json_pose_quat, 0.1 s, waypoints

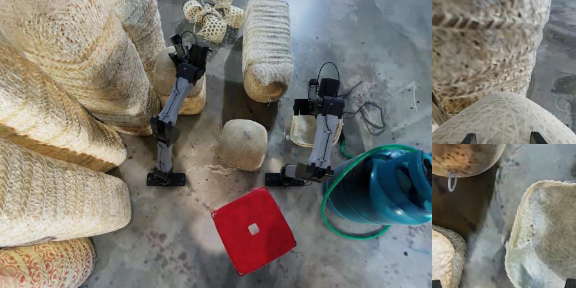R 270 -348 299, 44 2 -90, 0 -100 -2, 92. L 504 235 374, 71 63 -30, 66 -75 0, 42. Camera -218 49 1237, 32 0 -95, 0 -100 0
{"right": {"position": [0.270, -0.348, 0.299], "rotation": [0.008, -0.974, 0.000, -0.225], "gripper": 0.092}, "left": {"position": [0.504, 0.235, 0.374], "rotation": [0.212, -0.753, -0.285, -0.554], "gripper": 0.042}}

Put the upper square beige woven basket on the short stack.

{"left": {"position": [0.507, 0.234, 0.358], "rotation": [0.214, -0.759, -0.280, -0.548], "gripper": 0.000}}
